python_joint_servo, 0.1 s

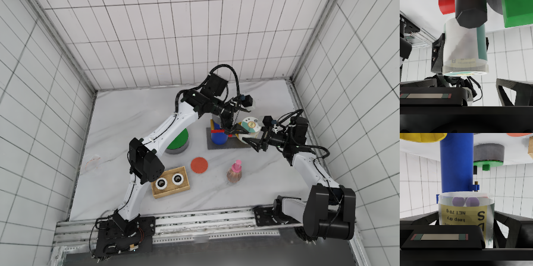R joints -10 68 32 4 -66 -30, 299 -199 192, 49 85 -21, -87 50 0, 73. L joints -45 130 135 -51 49 41, 304 -180 268, -21 -85 -48, 97 -26 4, 95. Camera -121 13 933, 50 -2 -86, -7 -100 -2
right.servo_j([-0.169, 1.190, 0.565, 0.077, -1.157, -0.523])
right.gripper.move(0.073)
left.servo_j([-0.786, 2.269, 2.348, -0.890, 0.847, 0.712])
left.gripper.move(0.095)

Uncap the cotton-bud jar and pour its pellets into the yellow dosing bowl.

right.gripper.move(0.069)
left.servo_j([-0.808, 2.324, 2.378, -0.888, 0.815, 0.687])
